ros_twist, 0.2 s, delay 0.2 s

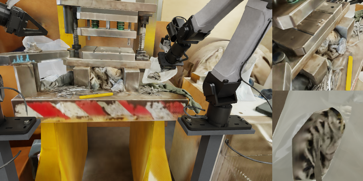R 329 -227 81, 69 12 -71, 17 -99 -1, 4. L 175 221 232, 55 -75 -38, -83 -53 -16, 29. Camera -417 6 274, 92 -14 -37, -13 -99 6

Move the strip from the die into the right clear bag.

right_twist: {linear: {x: 0.002, y: -0.002, z: 0.001}, angular: {x: 0.00, y: -0.02, z: 0.01}}
right_gripper: {position: 0.000}
left_twist: {linear: {x: 0.000, y: 0.000, z: 0.000}, angular: {x: 0.00, y: 0.00, z: 0.00}}
left_gripper: {position: 0.029}
